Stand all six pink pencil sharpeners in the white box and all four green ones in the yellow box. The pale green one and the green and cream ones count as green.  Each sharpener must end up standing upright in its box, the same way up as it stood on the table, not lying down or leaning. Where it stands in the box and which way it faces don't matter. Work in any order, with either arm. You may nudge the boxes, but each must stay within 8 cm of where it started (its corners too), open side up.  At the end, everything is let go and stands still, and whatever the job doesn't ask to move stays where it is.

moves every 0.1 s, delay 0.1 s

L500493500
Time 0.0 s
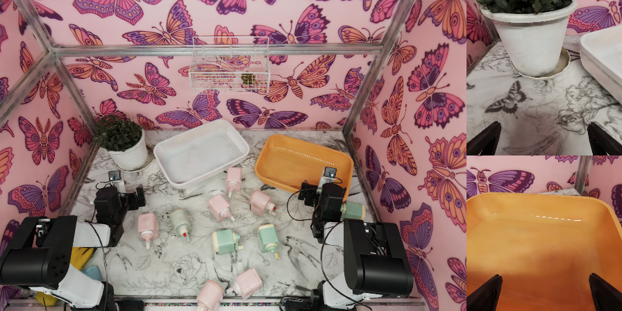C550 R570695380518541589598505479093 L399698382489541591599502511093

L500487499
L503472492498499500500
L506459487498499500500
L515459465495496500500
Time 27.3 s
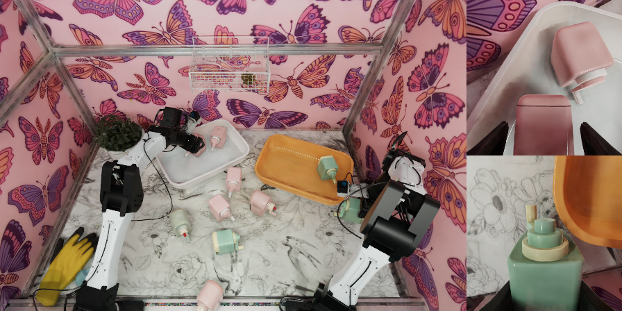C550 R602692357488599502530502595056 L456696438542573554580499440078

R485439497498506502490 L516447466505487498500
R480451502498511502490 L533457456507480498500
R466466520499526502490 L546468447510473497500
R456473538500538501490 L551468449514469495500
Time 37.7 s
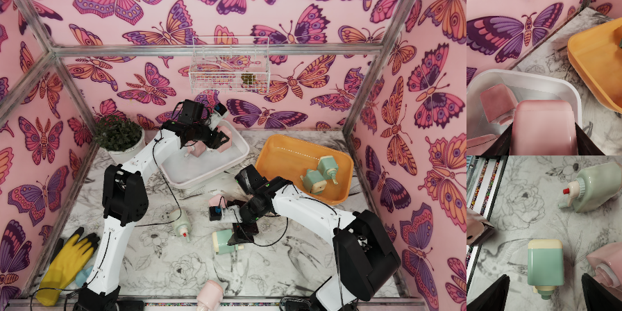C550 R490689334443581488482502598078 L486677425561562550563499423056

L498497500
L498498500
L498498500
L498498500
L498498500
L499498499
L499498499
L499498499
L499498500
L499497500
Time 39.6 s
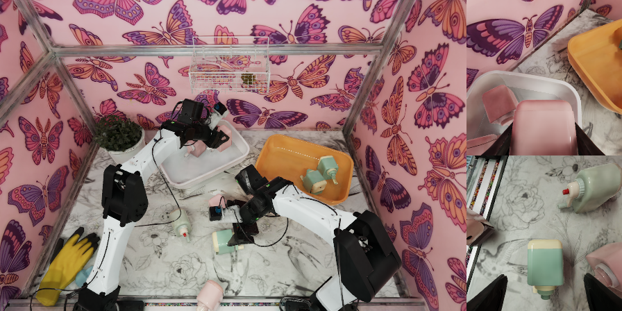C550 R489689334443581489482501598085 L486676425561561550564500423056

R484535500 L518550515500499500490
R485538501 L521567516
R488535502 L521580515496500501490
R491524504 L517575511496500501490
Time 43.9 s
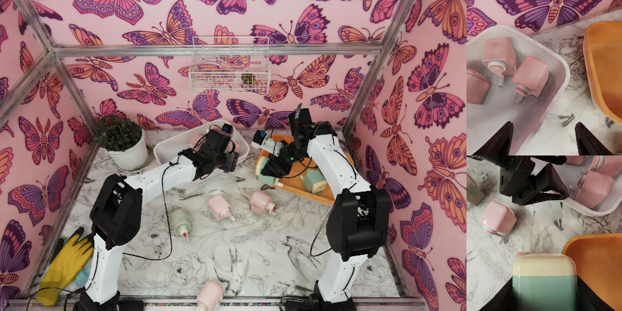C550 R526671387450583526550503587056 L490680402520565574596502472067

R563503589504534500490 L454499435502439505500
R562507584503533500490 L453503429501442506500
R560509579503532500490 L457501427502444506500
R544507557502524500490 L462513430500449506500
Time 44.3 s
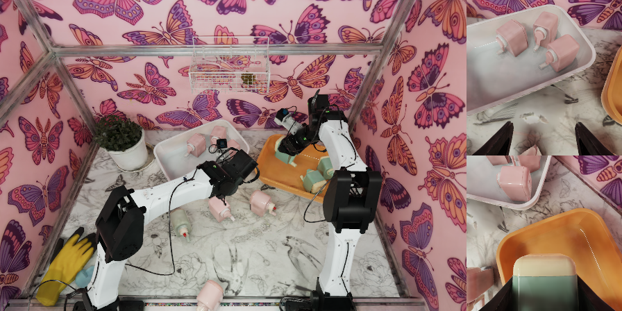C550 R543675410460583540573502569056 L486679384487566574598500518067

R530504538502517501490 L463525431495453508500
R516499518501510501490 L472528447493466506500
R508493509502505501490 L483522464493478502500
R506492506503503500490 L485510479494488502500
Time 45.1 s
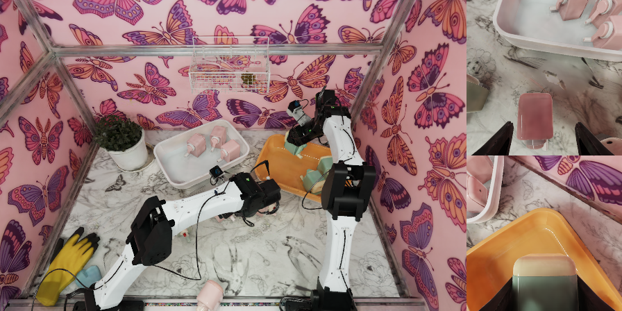C550 R552678421467583545583503555056 L485687364462572558580494560067

R502494504503501500490 L485504494496499509500
R502494504 L487503494496499508500
R502495502 L489502495497500507500
R502496501 L492500497498500505500
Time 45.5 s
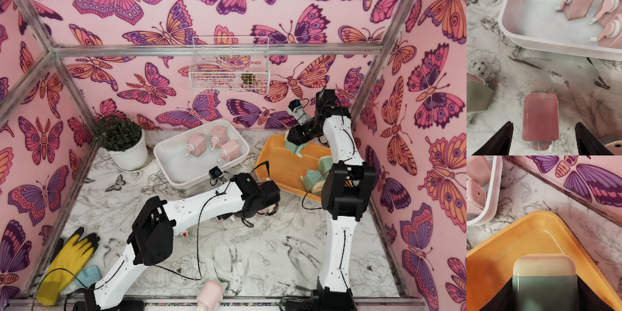C550 R552678422467582547584502555056 L483688363459572556580498561067

R502497500 L495498498499500503500
R501497500 L497498499
R501497499 L499499500
R500497499 L500499501
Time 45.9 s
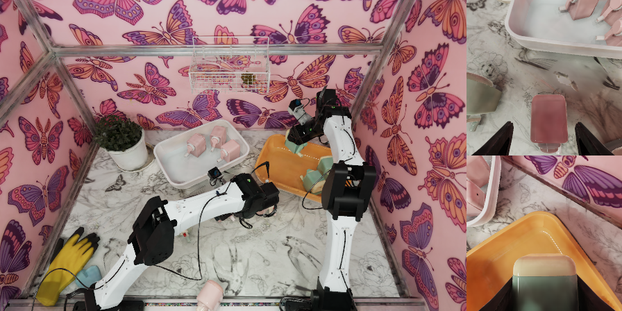C550 R553678423468582547584502554056 L481688362456571555579503561067

R500497499 L501499502
R500498499 L501499502
R500497499
R500498499 L501499502
R500498499
R500498499
R499498499
R499498499
R499506500
R499515501
R498531503501500500490
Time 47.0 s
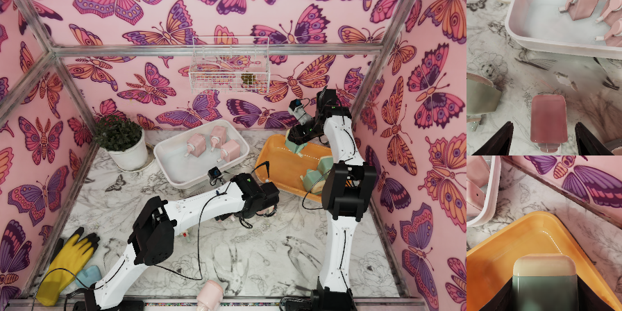C550 R553679422468582547584502554056 L482688362456571555580502561067

R499543506502500499490
R499549507
R499547509504500499490
R499537510505500499490
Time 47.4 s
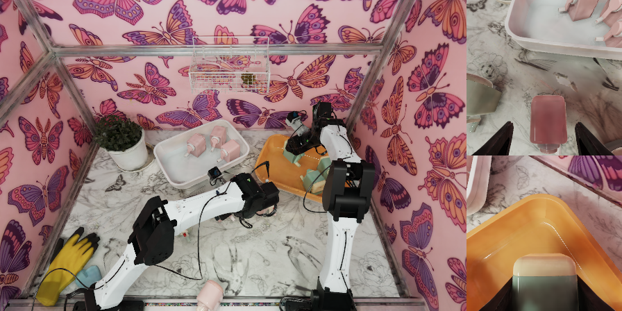C550 R552694421468583545584503554056 L482688363456571555579502561067

R500531509504500500490
R500522507503500500490
R499519505
R499517503
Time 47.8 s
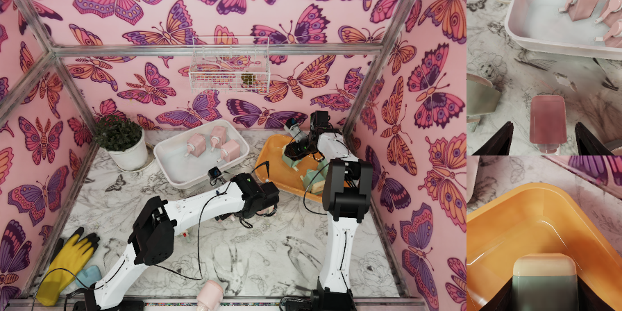C550 R552699422468581548584501554056 L482688363456571555579502561067

R499515501
R499514500
R499515499
R499515499
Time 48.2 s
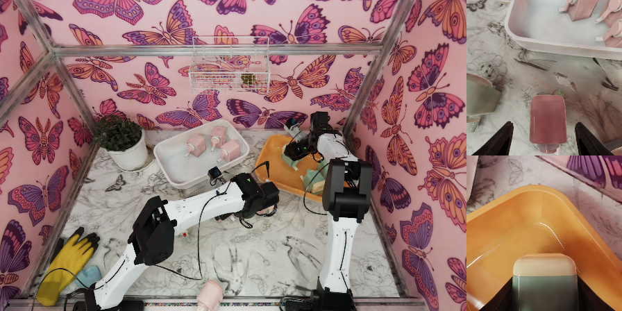C550 R553699423468581550584500554056 L482688363456571555579502561067

R499515499
R499515499
R499514498
R499513499
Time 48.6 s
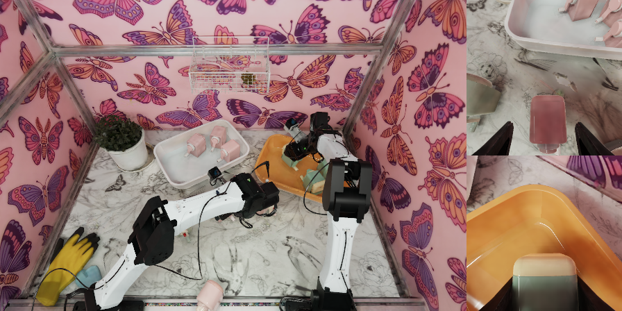C550 R553700423468581550584500554056 L482688363456571555579502561067

R499511498
R499506499
hold
hold
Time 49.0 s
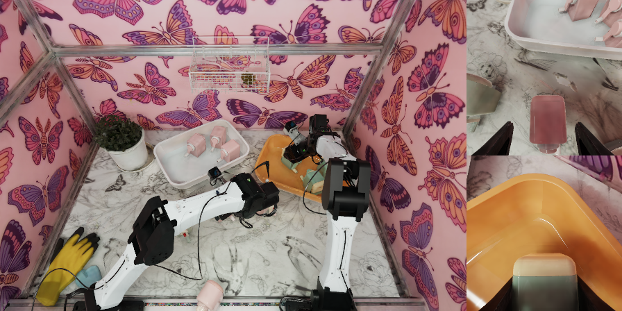C550 R552703423468582548584501554056 L482688363456571555579502561067

hold
L499508504500500500521
L499515508500500500521
L496528514501500499511
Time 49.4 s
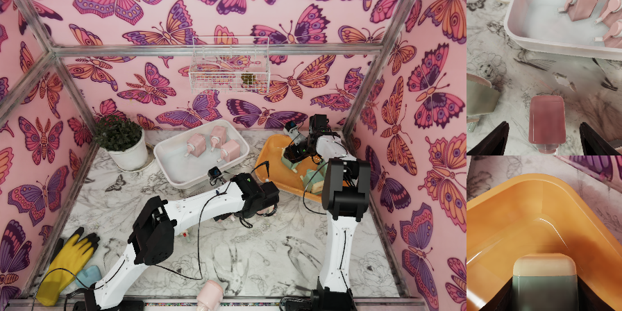C550 R552703423468582548584501554056 L482688364457571556579500561087

L493539517
L491540516
L493533516
L496522511500502500500
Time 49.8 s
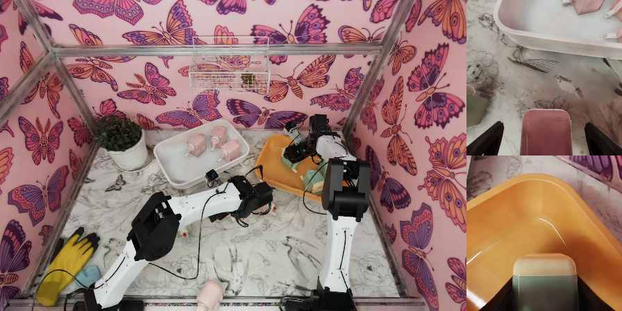C550 R552703423468582548584501554056 L478700368455571554578502562088

L499514506
L501507502
L500505499
L498504498
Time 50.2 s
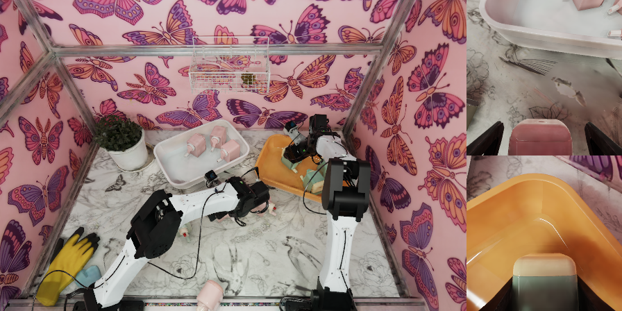C550 R552703423468582548584501554056 L478702370457571555579500562088

L498504498
L497504497
L497503497
L498502498
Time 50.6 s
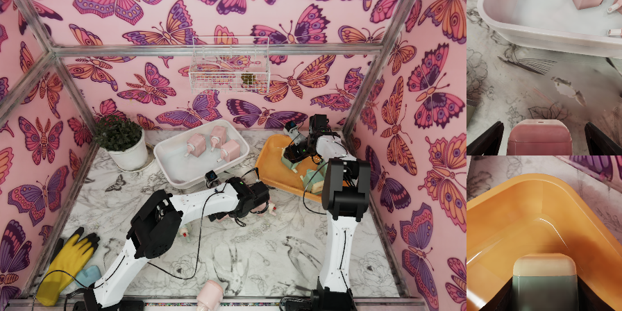C550 R552703423468582548584501554056 L478703370456571555579501561088

hold
hold
hold
R500500500500500500533 L500499499500500500460
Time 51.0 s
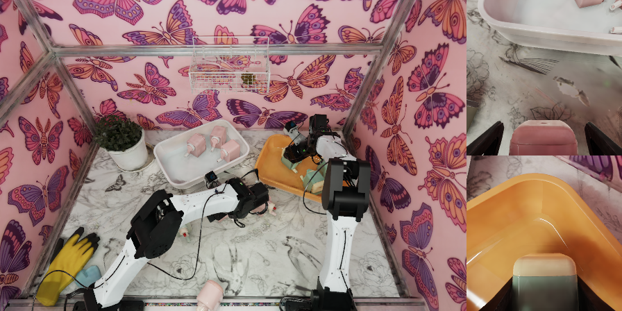C550 R552703423468582548584501554056 L477704370456571555579502561088

R500499500500500500533 L500499499500500500460
R500499500500500500528 L500499500500500500460
L500499500500499500460
L500499500500500500460
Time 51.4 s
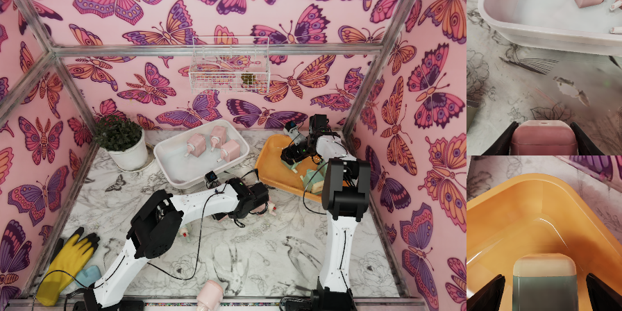C550 R552703423468582548584501554087 L477704370456571555579502561056

L500499500500500500460
hold
R500491500 L500490500
R500483499 L499481499
R500469498499500500500 L497458500
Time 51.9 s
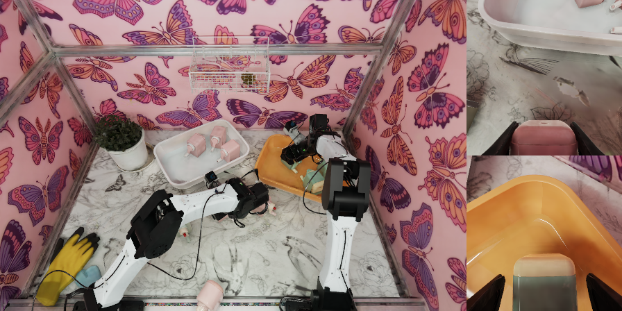C550 R553701423468582548584501554087 L477703370455571555579503561056

R500459495498500500500 L496438502500500500490
R498458491 L485418518500502500490
R496463485498499501500 L471407532500505500490
R484469463501494503500 L452417553500507500490
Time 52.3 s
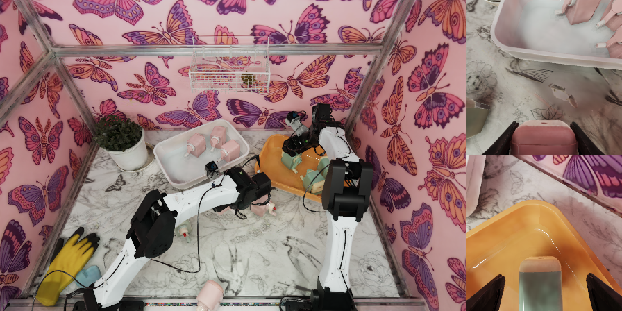C550 R553692424468581549584501554087 L478690373456571555580503560056

R472468446506490505500 L441429568501510499490
R459467427511484507500 L441449577503513498490
R449464424518480509500 L451464582505516496490
R444475423520478510500 L459478584507518495490
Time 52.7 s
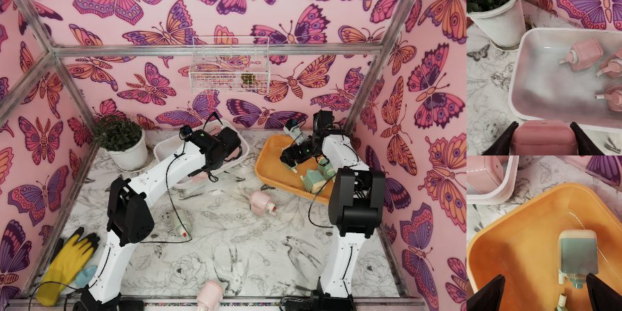C550 R546686405460580545580506560087 L456673395456571555581505558056

R444487422520478511500 L463486586509519494490
R449502426517480511500 L463496577507517495490
R453510429515481510500 L461506570505513496490
R467511450511487507500 L474513549501510498490
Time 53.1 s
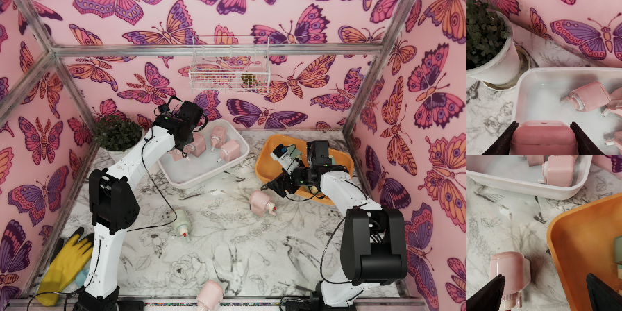C550 R527687374442568545565506576087 L434672419463571560586503550056

R479509467508491504500 L488513532500508498490
R490502488507495502500 L503501519502507497490
R494500495505497501500 L514488514506506495490
R495498497504498501500 L514484514508505495490
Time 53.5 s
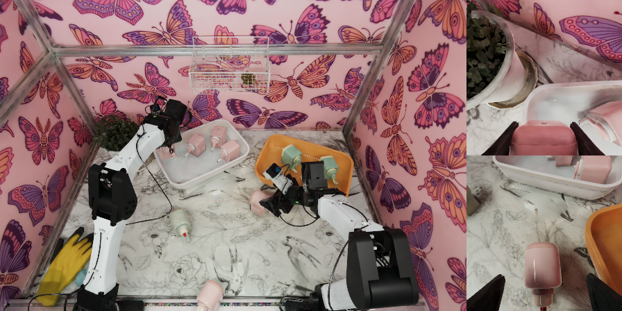C550 R523689367437564544560504580087 L427680424462574556587509548056

R496499496503498501500 L513485513508504495490
R496500494503498500500 L513485513508504495490
R496501493 L513485513508503495490
R497500494 L512486512507503495490
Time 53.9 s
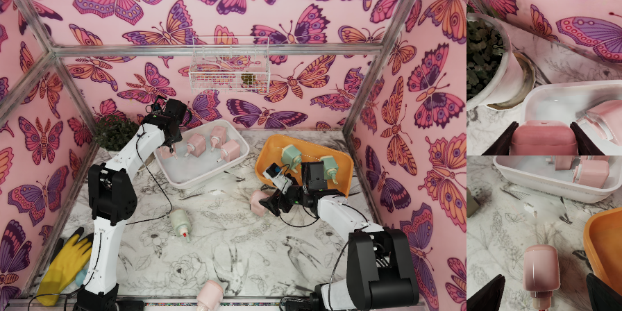C550 R522689367437563545560502580087 L428679425464574557589507546056

R499499498 L509487509506502496490
L505491506504501497490
L501496503
L499497501
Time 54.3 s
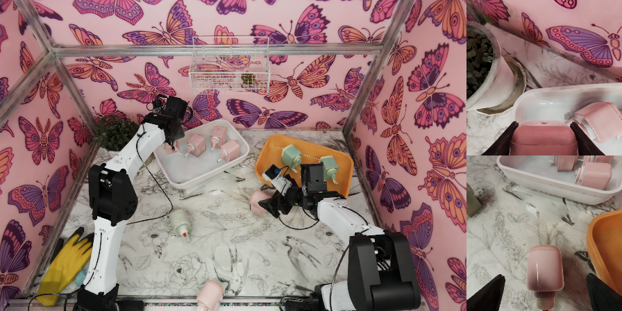C550 R522689366436562545559502581087 L431677428468572561590502544056

L498497500
L498498500
L498500499
L498500499
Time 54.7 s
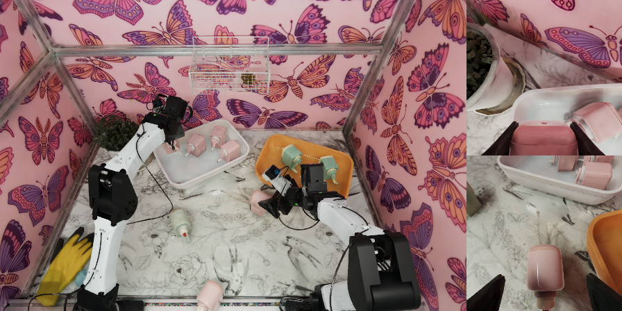C550 R522689366436562545559501581087 L431676428468572562590501544056

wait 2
R496508503 L500508501
R493515505 L501516502
R487527510501499500500 L501533505501499500490
R485537514 L501549506
R486539515 L499554507
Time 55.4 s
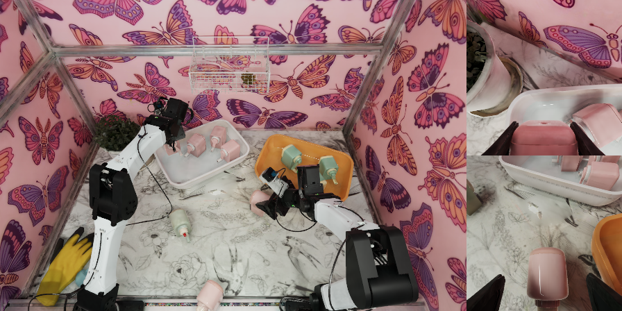C550 R519693367435562544556501583087 L431681429469572562590501544056

R488533515 L498551511
R493521514501503500500 L498546511
R496514511501503500500 L498546508
R500508509500504500500 L497537504499499501490
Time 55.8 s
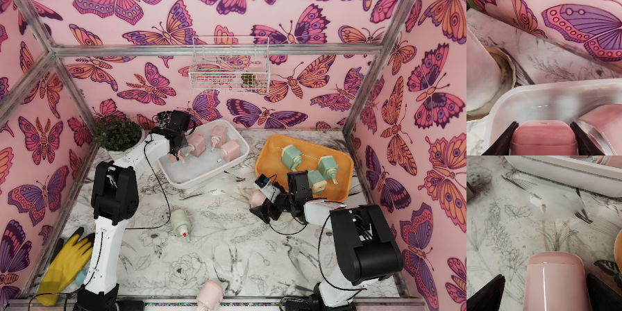C550 R515703369434562542555502583087 L432695430469571563590500544056

R500507506500503499500 L496527503
R501507504499503499500 L496519502
R501508503498503498500 L495515500
R502509502497503498500 L495516499
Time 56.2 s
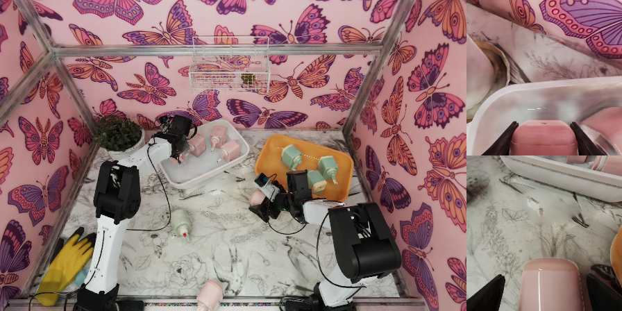C550 R515703370434560544555500583087 L432698431469571564590500544056

R502509502497503498500 L495517498497499502490
R502508502497503499500 L495516497497500502490
R501505502 L496514497497500502490
R501501502 L497508497
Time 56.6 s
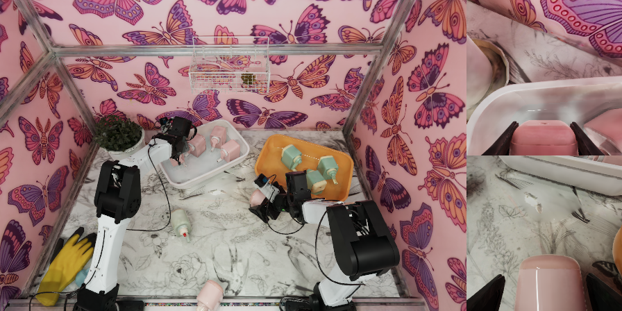C550 R515705370436563544557502582087 L431702431468572562590501544056

hold
L500497501
L500497500
L500497500
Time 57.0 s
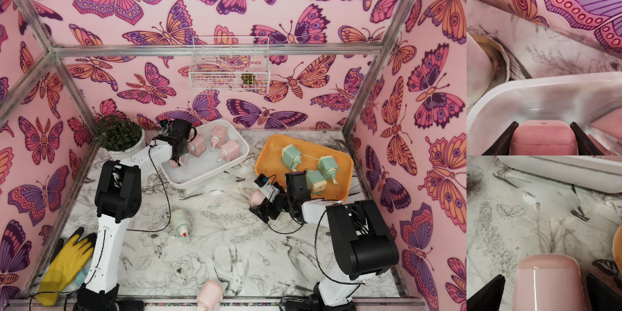C550 R515705370436563544558502581087 L431703431468572562590502544056

L500497500
L500497500
L500497500
L500497500
L500497500
L500497500
R499499501501499500460 L500497500500500500514
R499499501501499500460 L500497500500500500512
R500499501501500500460 L501498500500500500511
R500499500500500500460 L501498500
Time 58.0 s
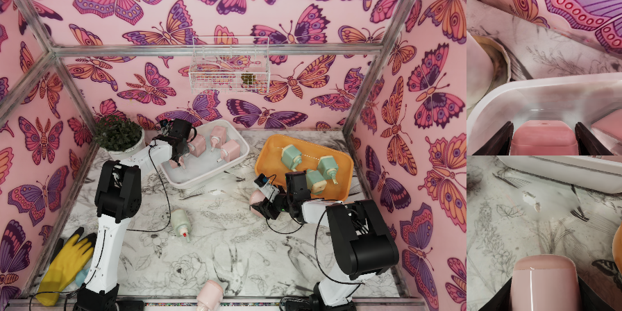C550 R515705370436563544558502581056 L431702431467572562590503544067

R499499500500500500460 L501498500
R500499500501500500460 L501498500
R500490500500500500490 L502490499
R500482499 L502482497
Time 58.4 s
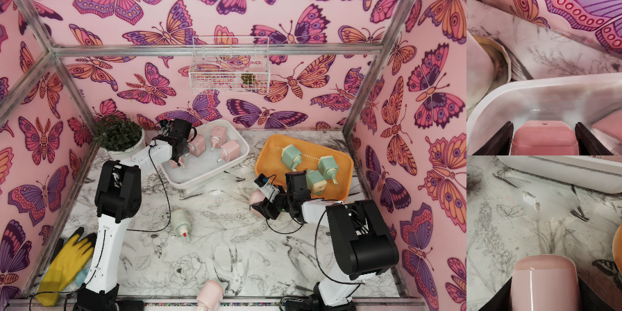C550 R515705370436563544558502581056 L431702431467572562590503544067

R499461499499500500490 L503467492
R498441500499500500490 L503455487498500500500
R490424510500503500490 L509448471498504499500
R483422515499506499490 L516446457498508498500
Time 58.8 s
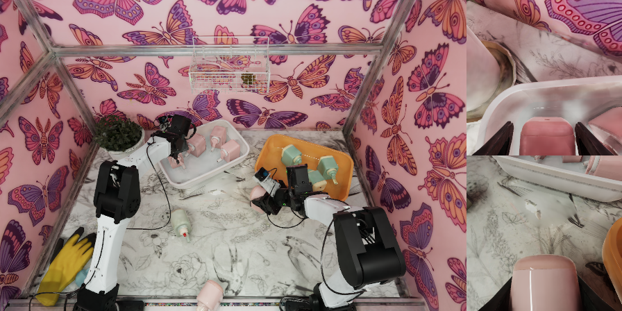C550 R514691373436562545558501581056 L430693429467572561590503544067

R474441523497510499490 L527459430496514497500
R471460530496514498490 L535474415494520496500
R469478537496517499490 L540489405492523496500
R469489544497519499490 L542493407493524495500
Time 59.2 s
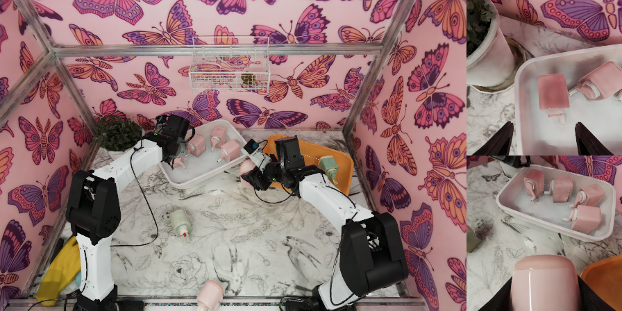C550 R503672382439562550563499578056 L438680404478575563595504530067

R469492546499519500490 L541496408494524495500
R468488548501518501490 L539499406493523496500
R466487548503518501490 L536503404492522497500
R465488548503517502490 L533508402490522499500
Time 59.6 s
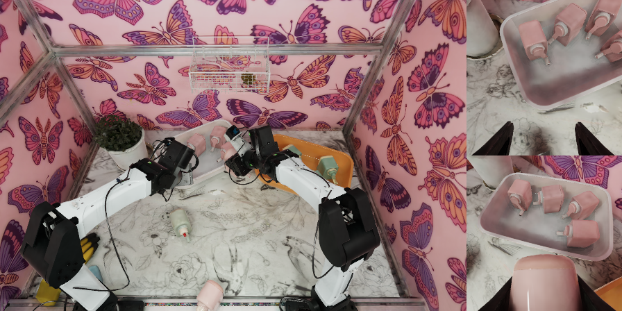C550 R492672394446564555572500570056 L449677377494577563600502508067

R465493546503517501490 L528514399489520501500
R466497545502516501490 L524519398488518502500
R467501544502516501490 L521523399488516503500
R467504543501516501490 L517524401489515505500
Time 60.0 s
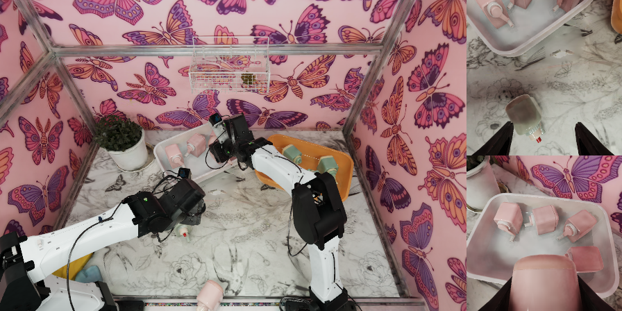C550 R477673410454563563580499560056 L463677342513581557597500477067

R468507538501515501490 L514525408491513505500
R469510534500513500490 L513526413493512506500
R478509521499509500490 L507522437495507504500
R486506512498505500490 L504519458496504503500
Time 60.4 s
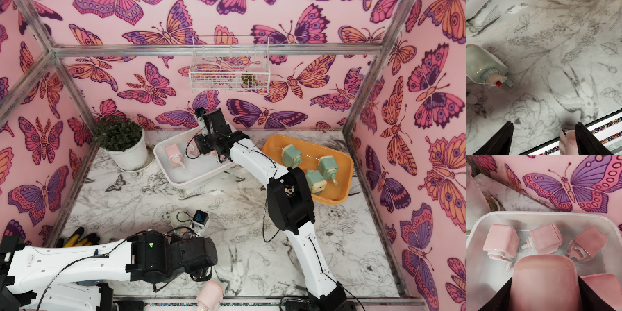C550 R464678422459562567585499552056 L472681311525585547589499454067

R497502503498504500490 L496516483498499504500
R501495503500503501490 L492515494499497505500
R501492503502503501490 L491513498499497505500
R501491504502503501490 L490513499499498506500
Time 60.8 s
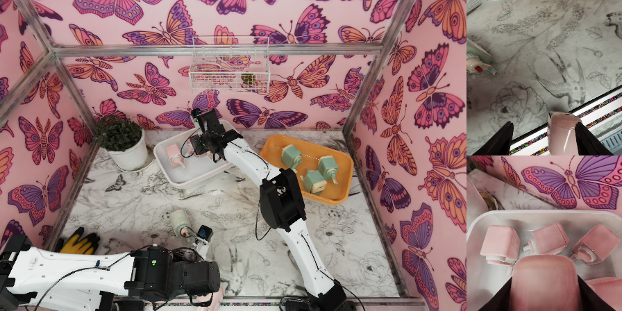C550 R463680421461565565586500552056 L473682308526585546589497455067

R501490505503503502490 L490513499500498506500
R500490505503503502490 L490512499500498506500
R500491505503502502490 L491511499500499505500
R499491504503502501490 L493506499500499504500
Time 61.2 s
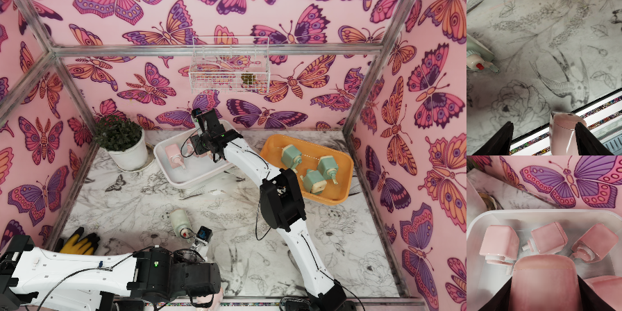C550 R464680421462566565586500551056 L472684308523586546590500456067

R499492504503501501490 L496503499
R498494503
R498498501
hold
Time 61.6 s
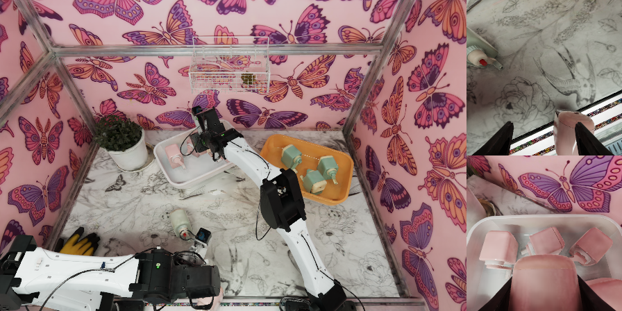C550 R464678422462564567587500549056 L471686307520586546590502457067

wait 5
R499509500
R498517501500501501490
R497534501
R497551500499502500490
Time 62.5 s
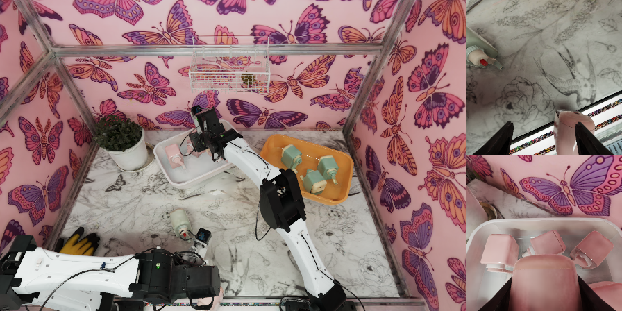C550 R463680423461561569587500549056 L471686307520586546590502457067

R498558499
R499556500
R500547500
R501538500500500500490
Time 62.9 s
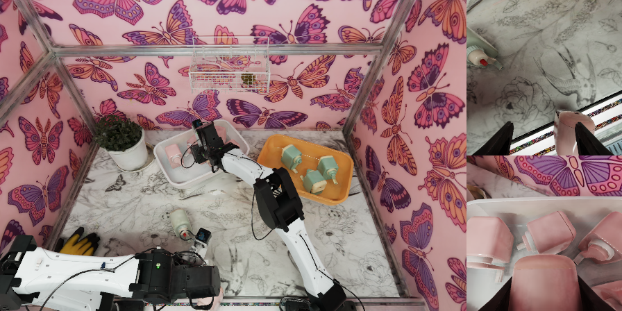C550 R462695422462563567587500549056 L471686307520586546590502457067

R501524500
R501515500
R502510498
R503511497
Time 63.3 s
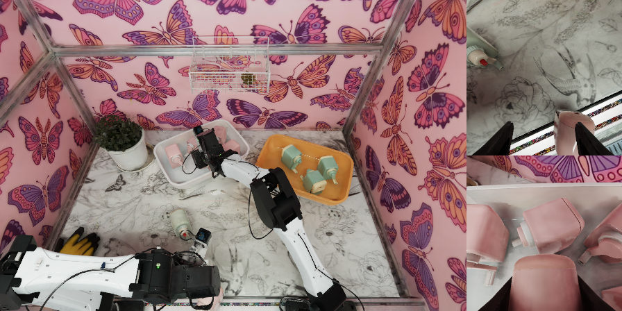C550 R462700423462562569587500549056 L471686307520586546590502457067

R504513496
R504513496497500498490
R504513496497500498490
R504513496497500498490
R504512496497500498490
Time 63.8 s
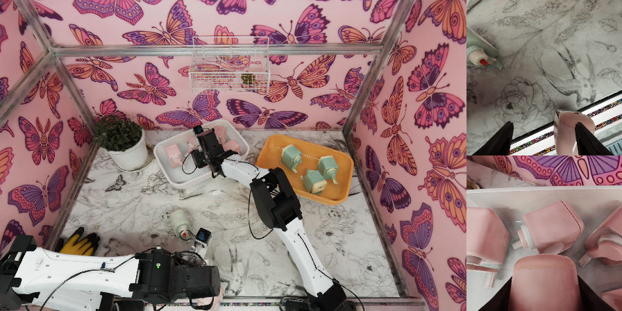C550 R462701423462562569587500549056 L471686307520586546590502457067

R504511496
R503507498
R502503499
hold
